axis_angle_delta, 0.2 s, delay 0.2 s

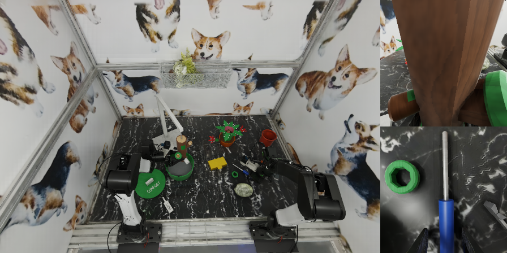R 265 -274 15, 24 28 -93, 75 -66 -1, 41. L 340 113 131, 12 -99 -7, -99 -12 2, 51. Camera -129 70 893, 66 -1 -75, -2 -100 -1

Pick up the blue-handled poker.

right position: 0.7 0.2 0.9; rotation: 0.65 -0.75 0.13 19.5; gripper: 4.2
left position: 0.0 0.0 0.0; rotation: -0.01 0.90 0.43 0.2; gripper: 4.2
